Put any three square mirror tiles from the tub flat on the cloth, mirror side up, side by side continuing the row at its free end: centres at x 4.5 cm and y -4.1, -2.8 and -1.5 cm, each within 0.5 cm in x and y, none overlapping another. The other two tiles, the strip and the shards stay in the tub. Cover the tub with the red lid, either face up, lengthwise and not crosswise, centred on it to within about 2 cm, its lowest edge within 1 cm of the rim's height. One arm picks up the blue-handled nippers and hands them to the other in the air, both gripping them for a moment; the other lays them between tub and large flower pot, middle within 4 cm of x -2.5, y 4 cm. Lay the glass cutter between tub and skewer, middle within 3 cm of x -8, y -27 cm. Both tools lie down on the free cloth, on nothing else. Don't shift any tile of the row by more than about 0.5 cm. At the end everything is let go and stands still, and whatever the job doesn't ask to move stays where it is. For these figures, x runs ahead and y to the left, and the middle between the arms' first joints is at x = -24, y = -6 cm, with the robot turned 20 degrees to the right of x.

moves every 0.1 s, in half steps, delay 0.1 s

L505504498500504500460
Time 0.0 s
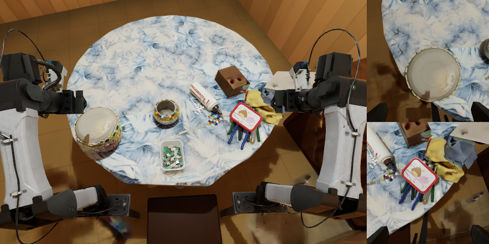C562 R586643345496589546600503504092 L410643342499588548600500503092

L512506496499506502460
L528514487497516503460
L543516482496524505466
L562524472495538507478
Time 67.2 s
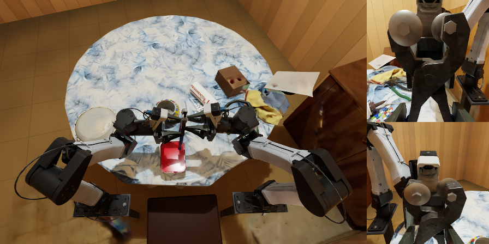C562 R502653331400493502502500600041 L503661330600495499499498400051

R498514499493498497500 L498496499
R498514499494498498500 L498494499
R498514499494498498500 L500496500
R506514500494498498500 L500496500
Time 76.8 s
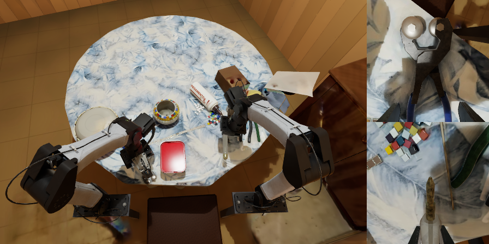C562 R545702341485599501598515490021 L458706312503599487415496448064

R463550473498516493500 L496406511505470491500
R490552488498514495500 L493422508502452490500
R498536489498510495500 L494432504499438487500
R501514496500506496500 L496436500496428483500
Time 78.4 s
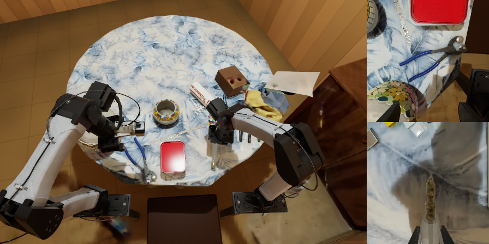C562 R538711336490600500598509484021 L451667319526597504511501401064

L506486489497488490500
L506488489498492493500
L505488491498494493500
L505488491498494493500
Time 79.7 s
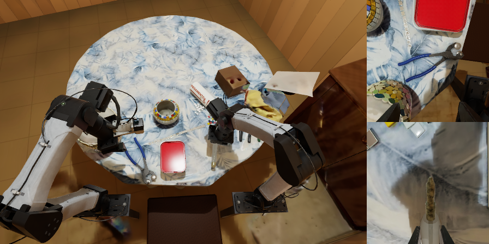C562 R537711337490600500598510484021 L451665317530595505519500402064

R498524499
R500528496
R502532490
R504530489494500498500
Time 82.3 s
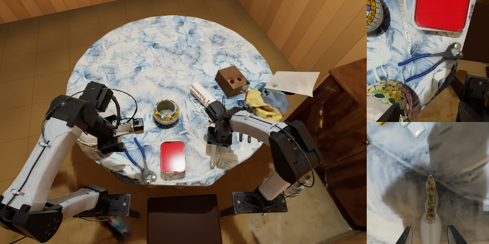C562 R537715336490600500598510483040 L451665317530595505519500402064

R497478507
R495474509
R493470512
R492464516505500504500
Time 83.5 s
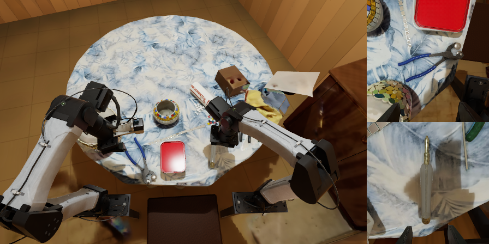C562 R538693327496600505599505487040 L451665317530595505519500402064

R517424494537510486500
R516440504531510492500
R510454512523510496500
R507462515519506501500
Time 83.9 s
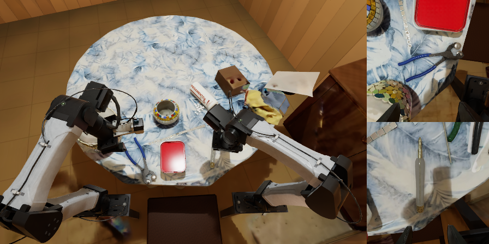C562 R540684323504598518599499486040 L451665317530595505519500402064

R503468514515504501500
R504470512512502502500
R502470511512502502500
R502470511512502502500
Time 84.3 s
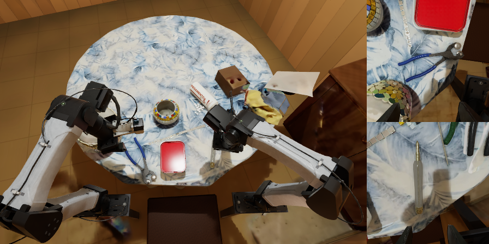C562 R540683323505598520599498485040 L451665317530595505519500402064

R500474511510502502500
R500484506506500500500
R501494503
hold
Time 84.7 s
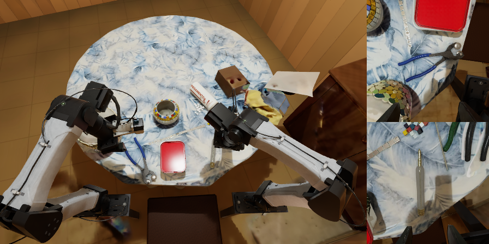C562 R541680325504597525599500484040 L451665317530595505519500402064

hold
hold
hold
hold
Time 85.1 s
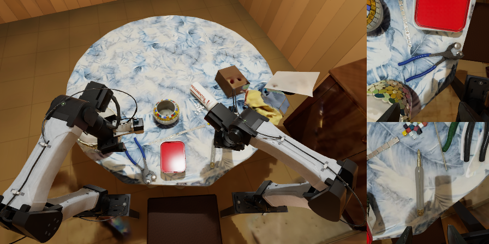C562 R541680325504597525599500484040 L451665317530595505519500402064

hold
hold
hold
hold
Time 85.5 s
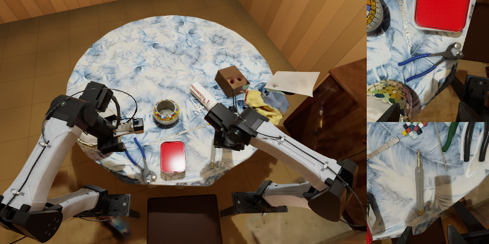C562 R541680325504597525599500484040 L451665317530595505519500402064

hold
hold
hold
hold
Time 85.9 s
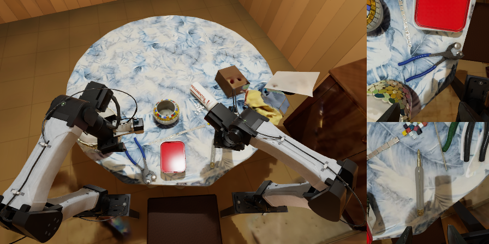C562 R541680325504597525599500484040 L451665317530595505519500402064

done
